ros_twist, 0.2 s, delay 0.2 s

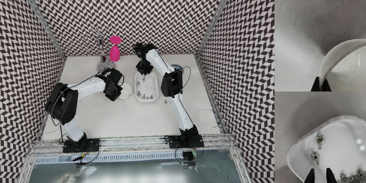R 452 -83 100, 11 1 -99, -53 -84 -7, 20. L 298 102 68, 20 -19 -96, 73 -63 27, 6. Camera -184 -2 891, 53 -3 -85, -4 -100 1

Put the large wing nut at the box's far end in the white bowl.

right_twist: {linear: {x: -0.004, y: 0.001, z: -0.125}, angular: {x: -0.01, y: 0.02, z: 0.00}}
right_gripper: {position: 0.020}
left_twist: {linear: {x: 0.000, y: 0.000, z: 0.000}, angular: {x: 0.00, y: 0.00, z: 0.00}}
left_gripper: {position: 0.000}
